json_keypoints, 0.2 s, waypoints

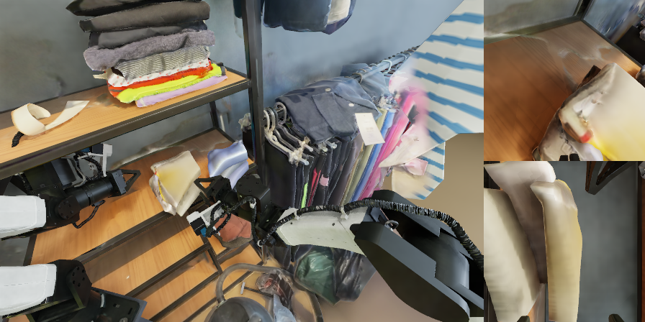R 310 260 62, 31 95 -1, -1 1 100, 50. L 308 460 101, 90 -18 -38, -4 -94 35, 2. Camera -4 25 477, 71 23 -67, 21 -97 -11
{"right": {"points": [272.4, 145.8, 63.2, 310.1, 259.4, 27.2, 309.7, 260.2, 97.1]}, "left": {"points": [199.8, 481.8, 147.3, 308.0, 449.9, 104.9, 308.8, 470.2, 97.3]}}

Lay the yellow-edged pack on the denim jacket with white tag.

{"right": {"points": [272.3, 158.2, 65.8, 308.9, 271.6, 28.0, 309.1, 273.2, 98.3]}, "left": {"points": [199.7, 481.7, 147.1, 307.9, 450.1, 104.6, 308.7, 469.9, 97.2]}}
